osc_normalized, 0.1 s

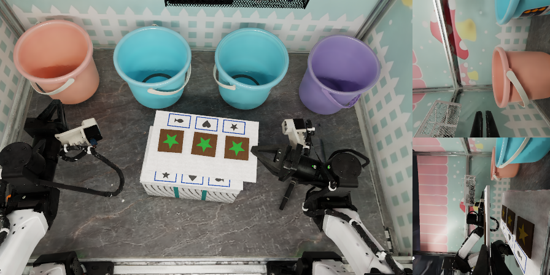R 265 -150 230, 36 93 1, 5 0 -100, 3. L 371 325 240, 100 0 -3, -3 2 -100, 0. Camera 3 -1 873, 42 -4 -91, -1 -100 5

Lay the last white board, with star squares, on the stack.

[0.000, 0.000, 0.000, 0.000, 0.000, 0.000, 1.00, 0.000, 0.000, 0.000, 0.000, 0.000, 0.000, 1.00]
